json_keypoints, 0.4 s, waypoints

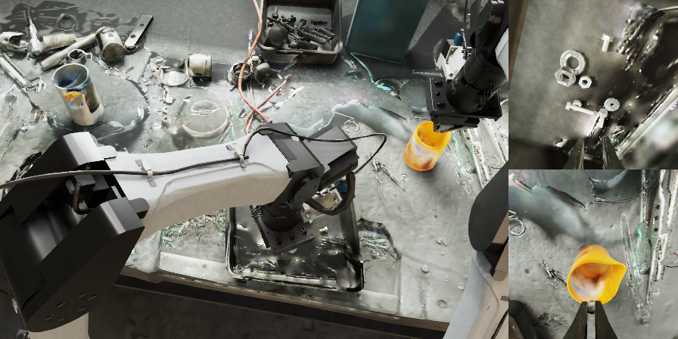R 452 -263 113, 7 0 -100, 8 -100 1, 9. L 241 -21 50, 2 -4 -100, -85 -52 0, 19. Camera -3 -3 707, 47 5 -88, 16 -99 3
{"right": {"points": [442.9, -262.9, 232.4, 450.6, -248.5, 112.6, 453.0, -277.4, 112.8]}, "left": {"points": [238.8, -16.1, 169.5, 224.9, -30.9, 49.7, 257.8, -10.9, 49.6]}}

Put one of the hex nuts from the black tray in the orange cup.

{"right": {"points": [441.2, -262.6, 237.0, 450.9, -252.9, 117.4, 452.4, -272.8, 117.6]}, "left": {"points": [233.4, -16.7, 166.5, 218.2, -31.1, 46.8, 251.2, -11.1, 46.4]}}
